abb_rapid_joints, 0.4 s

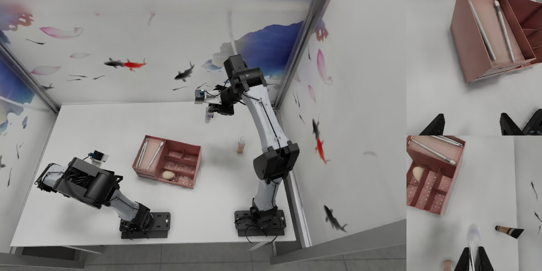R joints 17 103 119 -84 -28 -74, 343 -43 303, 19 55 -81, 97 3 24, 12. L joints 69 96 57 -85 40 104, 161 347 113, 46 -61 -64, -50 -78 38, 60. Camera -191 -20 990, 52 1 -85, -2 -100 -2
T_ROB_R: MoveAbsJ [16.8,102.9,119.4,-84.0,-27.8,-73.8], vmax, fine, tool0;
T_ROB_R: g_MoveTo 11.6;
T_ROB_L: MoveAbsJ [69.4,95.7,57.5,-84.5,40.4,104.5], vmax, fine, tool0;
T_ROB_L: g_MoveTo 60.0;

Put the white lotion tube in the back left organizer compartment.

T_ROB_R: MoveAbsJ [26.3,102.5,124.4,-81.6,-22.5,-55.9], vmax, fine, tool0;
T_ROB_R: g_MoveTo 7.4;
T_ROB_L: g_MoveTo 60.1;
